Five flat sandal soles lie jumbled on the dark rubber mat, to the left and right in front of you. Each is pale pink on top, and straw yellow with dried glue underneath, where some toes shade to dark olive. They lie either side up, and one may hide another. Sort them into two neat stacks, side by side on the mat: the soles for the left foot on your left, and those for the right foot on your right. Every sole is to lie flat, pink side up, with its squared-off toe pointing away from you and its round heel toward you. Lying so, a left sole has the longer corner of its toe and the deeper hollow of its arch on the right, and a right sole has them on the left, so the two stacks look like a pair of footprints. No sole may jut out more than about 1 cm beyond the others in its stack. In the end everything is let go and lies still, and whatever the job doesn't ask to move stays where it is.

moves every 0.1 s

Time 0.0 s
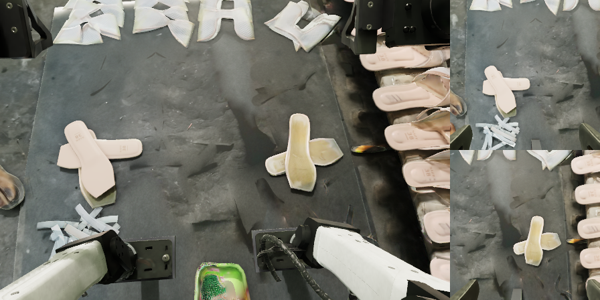C572 R548565312499588547600498506094 L432564306497587549600500506094

L497507501499499500500
L493514503498498499500
L485532507496496498500
L476544511495493498500
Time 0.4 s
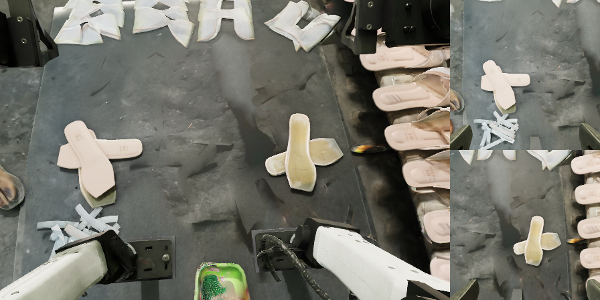C572 R548565312499588547600498506094 L430571306497590544600499509094

L470556515494492498500
L467560519495491498500
L465562522496491498500
L464562523496491499500
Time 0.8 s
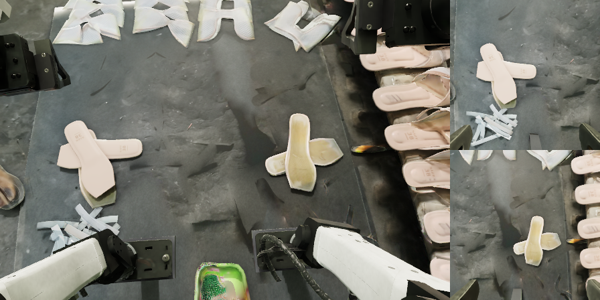C572 R548565312499588547600498506094 L421594308498595532598495519094

L463561524496490499500
L462562523496490500500
L461563522496489500500
L460565520495488500500
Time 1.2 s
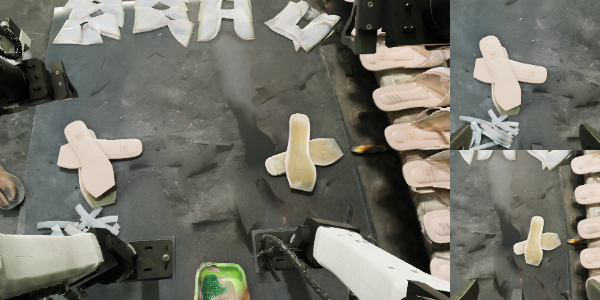C572 R548565312499588547600498506094 L412616313499597523596494527094

L460565519494487500500
L461566518494487499500
L461566517493487499500
L460564518493487500500
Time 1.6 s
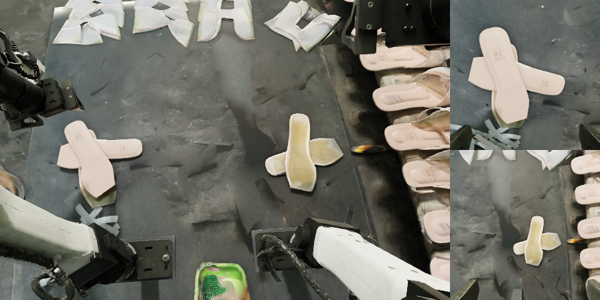C572 R548565312499588547600498506094 L403640317502599512592493538094

L457560521494487501500
L457559521495487501500
L463555516495488501500
L469551511495489501500
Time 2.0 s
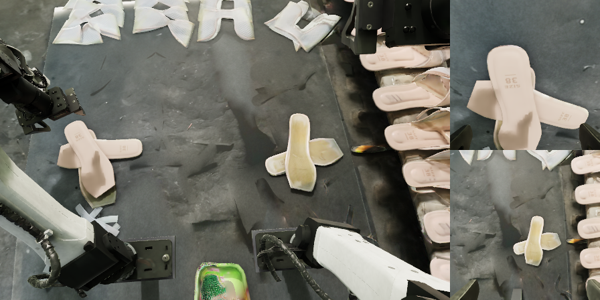C572 R548565312499588547600498506094 L392661323502600506588495547094

L479536506496492501500
L485524503497494501500
L490511501498495501500
L491505501499496501500
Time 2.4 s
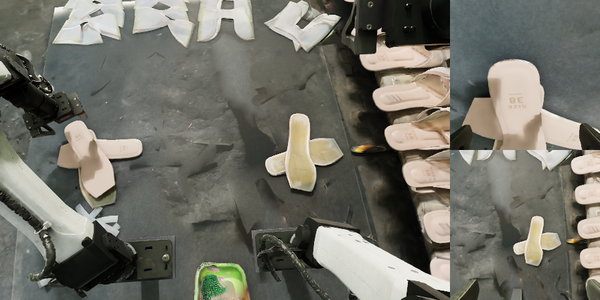C572 R548565312499588547600498506094 L389668324502600504587496550094

L493503499498496501500
L493503498498497501500
L494503497498497500500
L494503497498497500500
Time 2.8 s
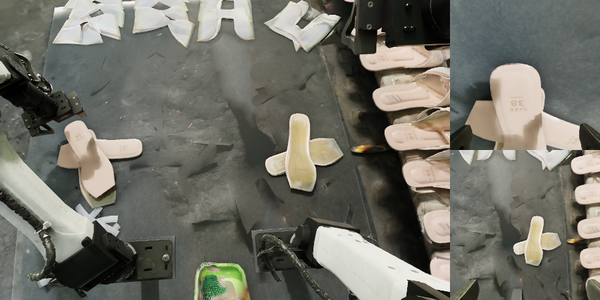C572 R548565312499588547600498506094 L388668325501600505586497551094

L496503497498497500500
L499503496498498500500
L501502496
L502501497
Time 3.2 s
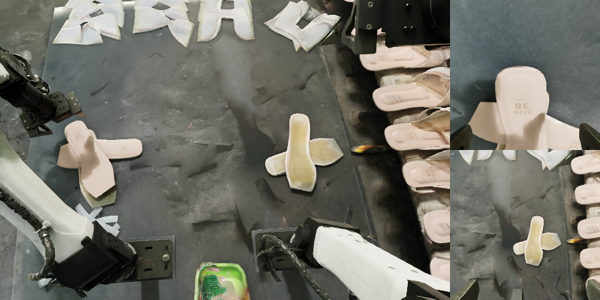C572 R548565312499588547600498506094 L387669324500600504585498553094

L502500498
L502500498
L502500498
L502500498
L502500498
L502500498
L501500498
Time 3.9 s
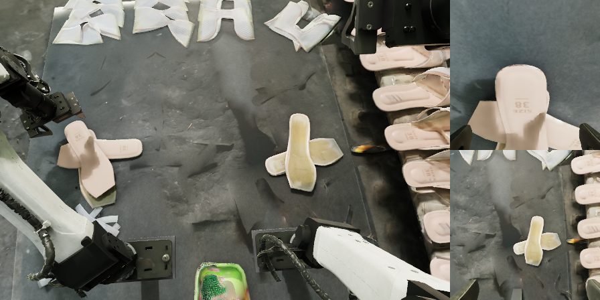C572 R548565312499588547600498506094 L387669324501600503585498553094

hold
hold
hold
L499514498
L498528495499500500500
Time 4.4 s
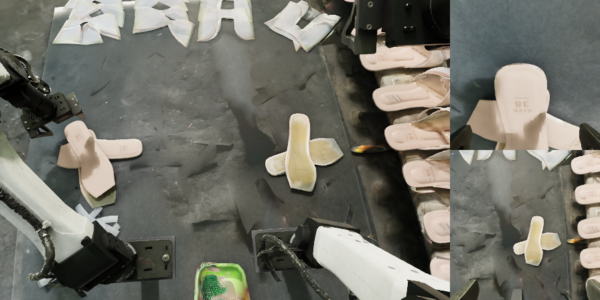C572 R548565312499588547600498506094 L388671323502600502585498553094

L498534496
L496531499
L494521505503500503500
L493514508505500504500
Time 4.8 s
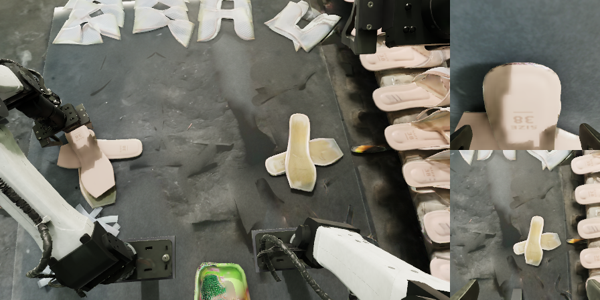C572 R548565312499588547600498506094 L389680320504600498584498553094

L493511508504500503500
L494510507504500503500
L495508505503501503500
L494506506504500503500
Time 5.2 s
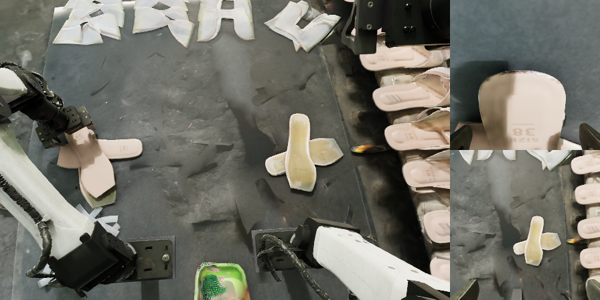C572 R548565312499588547600498506094 L389683320503600499585498553094

L494504507504500503500
L495505506503501502500
L496505505503500502500
L496504505503500502500
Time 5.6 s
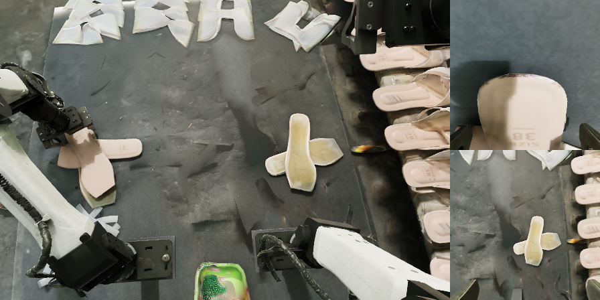C572 R548565312499588547600498506094 L389683321503600499585498553094

L495502506503500502500
L495502506503500502500
L495502506503500502500
L495501506503501502500
L496501505503501502500
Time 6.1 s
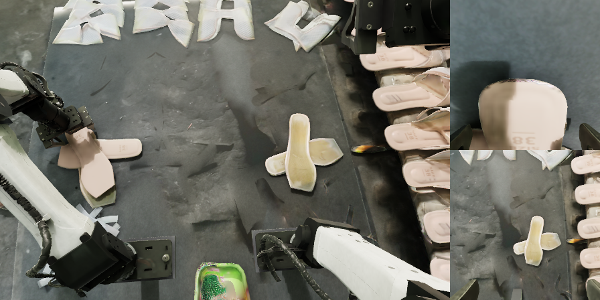C572 R548565312499588547600498506094 L388684322502600501585498553094

L497500503
hold
L501500498
L502500497
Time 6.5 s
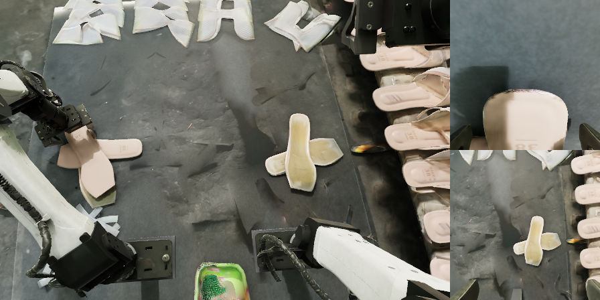C572 R548565312499588547600498506094 L387684323500600503584498554094

L503500497
L503500497
L503500498
L502500499
L501499500
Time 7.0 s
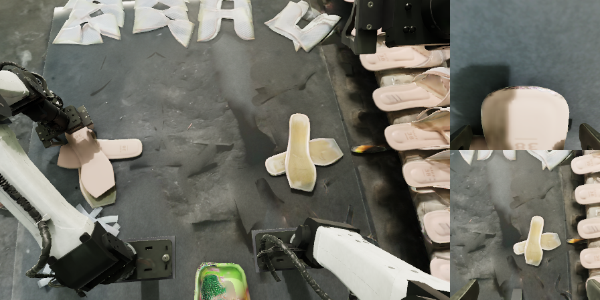C572 R548565312499588547600498506094 L387684322501600502585498553094

hold
L501499500500500500460
L501499500500500500460
L500499501500500500477
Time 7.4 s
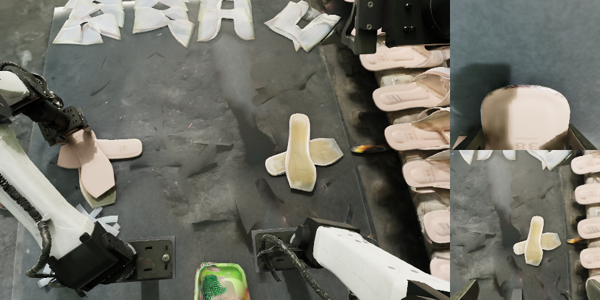C572 R548565312499588547600498506094 L387684322501600502585498553068

L500498501500500500484
L500498501500500500485
L500498501500499500485
L500498501
hold
L500493501
L500487501
L500473501
L500459501
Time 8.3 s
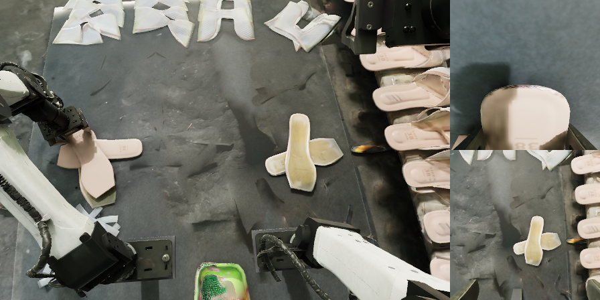C572 R548565312499588547600498506094 L388683321501600501585498553067

L504451506500491500490
L507449511500483500490
L514461516500468499490
L521472521499457498490
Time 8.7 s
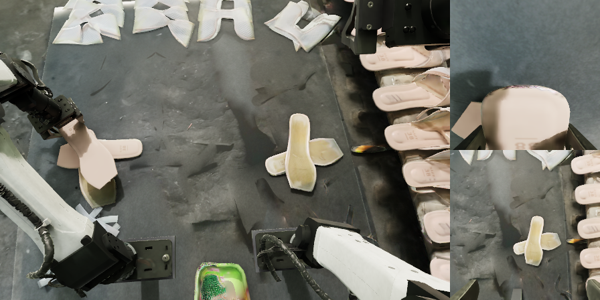C572 R548565312499588547600498506094 L389673324501600502574498567067

L524477526499449499490
L523478529500444499490
L521483529500441500490
L520488526499439499490
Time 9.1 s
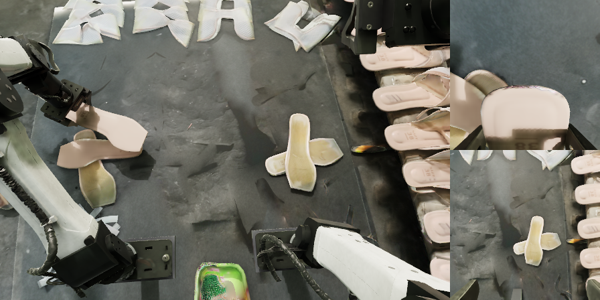C572 R548565312499588547600498506094 L397669334500600503534497594067

L521496525498438499490
L523504522497438498490
L524516517495440497490
L524523512494443496490
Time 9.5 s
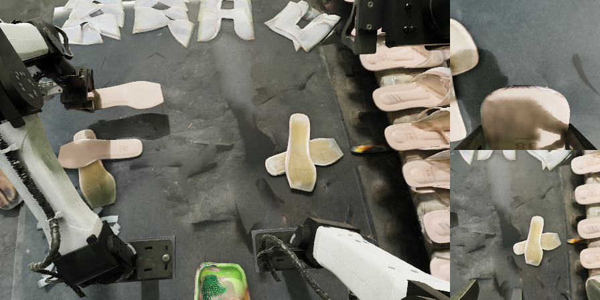C572 R548565312499588547600498506094 L403669344499600505480495598067

L518530507495454497490
L513534503495464498490
L507531499496477499490
L502526501498486500490
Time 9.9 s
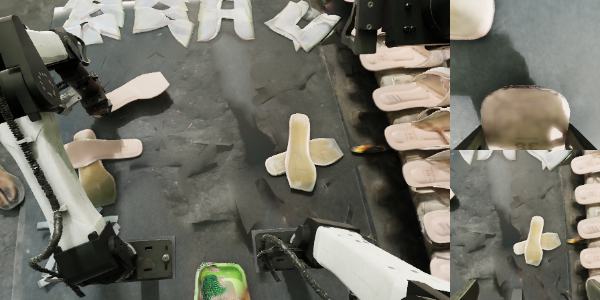C572 R548565312499588547600498506094 L407678343501600499450502587067

L500515504500492501490
L499507508502495502490
L499504508502496502490
L499503507501497502490
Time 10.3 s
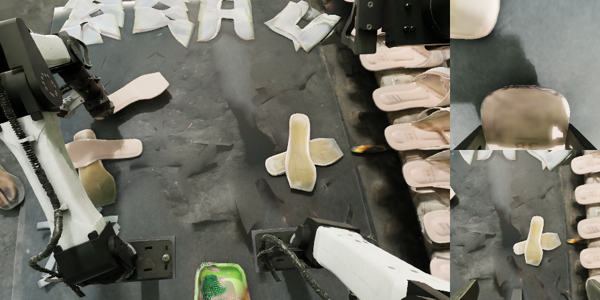C572 R548565312499588547600498506094 L407680343501600499447501585067

L500503505
L500503505
L500504504
L500504502
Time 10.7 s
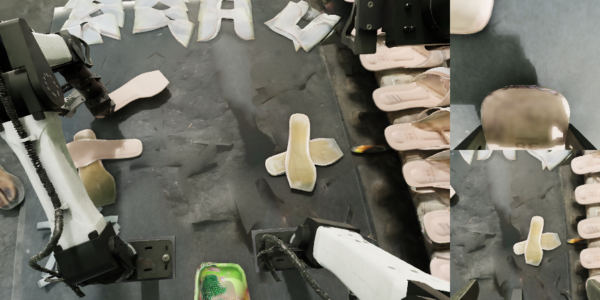C572 R548565312499588547600498506094 L407681345500600500446500584067

L499503500
hold
hold
hold
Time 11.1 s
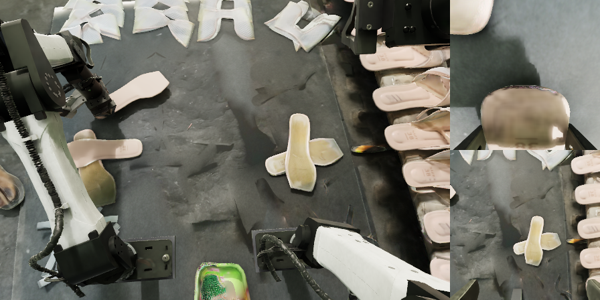C572 R548565312499588547600498506094 L407681345500600499445500584067

hold
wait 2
L501505500502500500490
L502511500504500501490
L502513499503500501490
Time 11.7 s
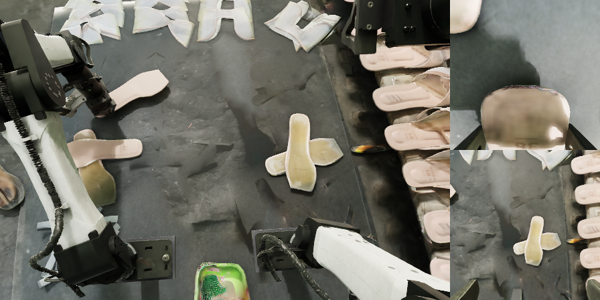C572 R548565312499588547600498506094 L407682346498600502445497584067

L503514495
L503510496
L504509495
L504509493
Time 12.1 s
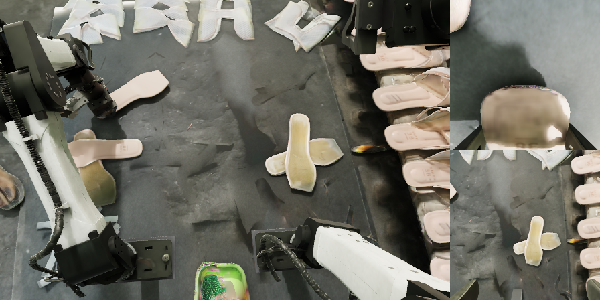C572 R548565312499588547600498506094 L406684347498600504445495584067

L504509492
L505509491
L505508491
L505507492
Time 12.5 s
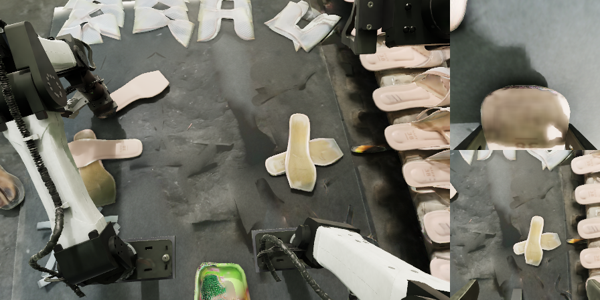C572 R548565312499588547600498506094 L406684347498600504445495583067

L505507491
L505506491
L504505492
L503503496
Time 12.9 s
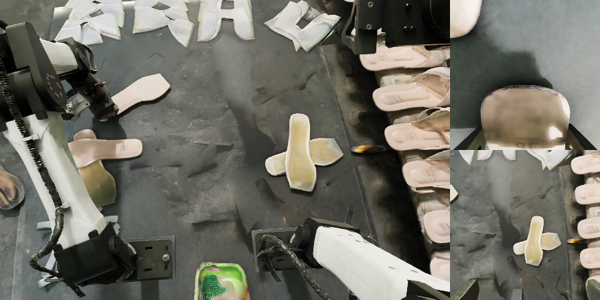C572 R548565312499588547600498506094 L407686345498600502445497584067

L502501499
hold
hold
hold
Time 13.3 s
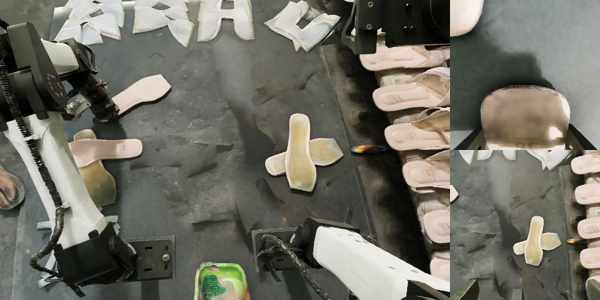C572 R548565312499588547600498506094 L408686344498600502445497584067

hold
hold
L500499500500500500528
L500499500500500500528
L499499500500500500519
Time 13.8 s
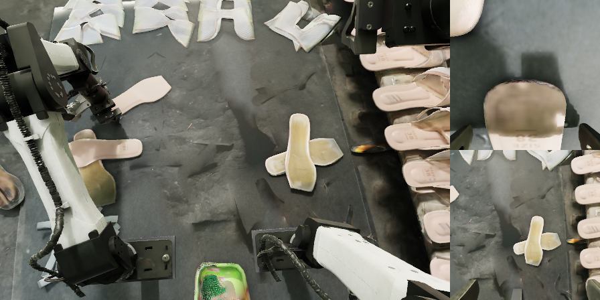C572 R548565312499588547600498506094 L408686344498600502445497584093

L500499501
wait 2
L500495500
L499490500
L500477501500501500500
L500465500501503500500
L500457501502513502500
L500449504504523503500
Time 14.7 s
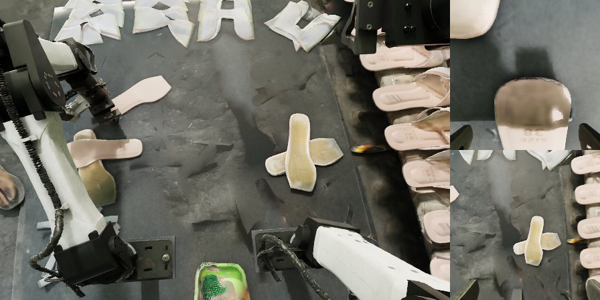C572 R548565312499588547600498506094 L408683343499600502448498586093

L499453509507539505500
L501461510508552507500
L502470510510562508500
L501473515512568509500
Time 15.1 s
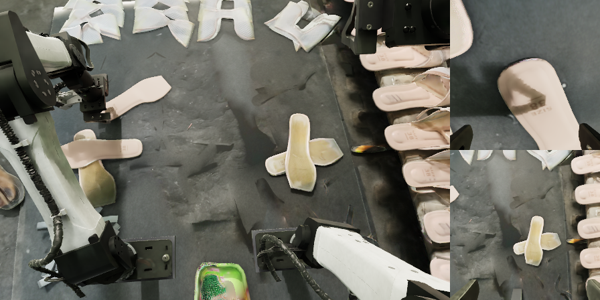C572 R548565312499588547600498506094 L409677341498600505491495599093

L500472520515571509500
L499469526517572508500
L499469528519572507500
L500471528519573507500
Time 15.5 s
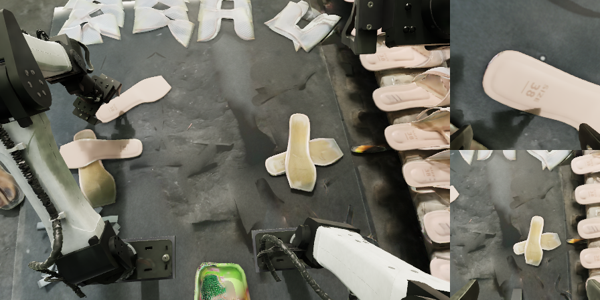C572 R548565312499588547600498506094 L412676342501599513554489583093

L500474526519573507500
L499476524519572507500
L499477523519572507500
L500480522519573506500
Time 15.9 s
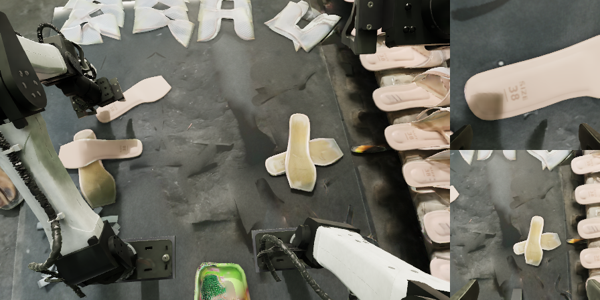C572 R548565312499588547600498506094 L412675343510598519594485531093

L501482522519573506500
L501485522519573505500
L504492517516573505500
L508500508512573504500
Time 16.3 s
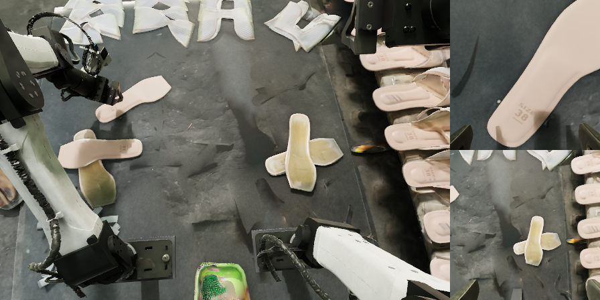C572 R548565312499588547600498506094 L411672350517595525593494463093

L510507501509565502500
L510509498507557501500
L509508497506541499500
L507507496504527497500
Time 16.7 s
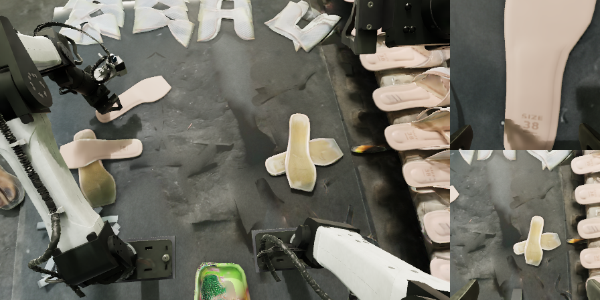C572 R548565312499588547600498506094 L412677350523596518564500423093

L506502498504516495500
L504498501503510495500
L503495503503506494500
L503494503503504494500
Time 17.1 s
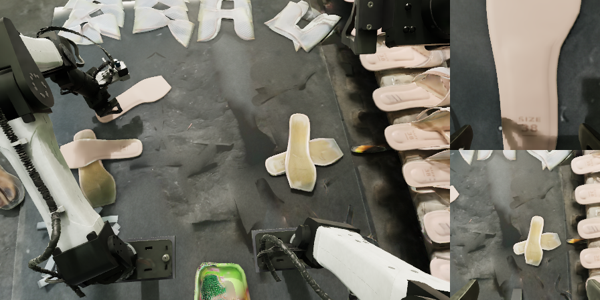C572 R548565312499588547600498506094 L413678349524596517556501417093

L503495502502503494500
L504496501502503494500
L503496501502502495500
L503497500501501496500
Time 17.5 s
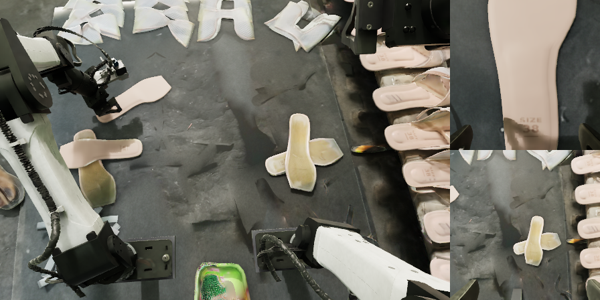C572 R548565312499588547600498506094 L413677350527595518555500416093

L503499500
hold
hold
hold
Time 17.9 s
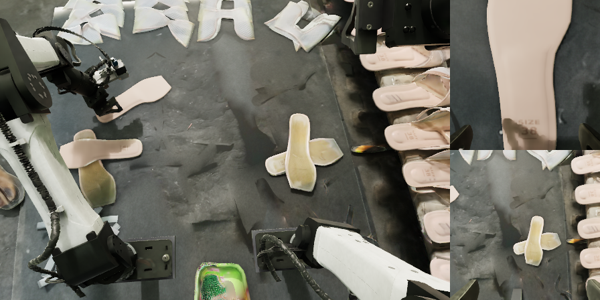C572 R548565312499588547600498506094 L414677350529594518554499416093

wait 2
L500506500
L501511499499500501500
L501517499
L500520500
L499518503
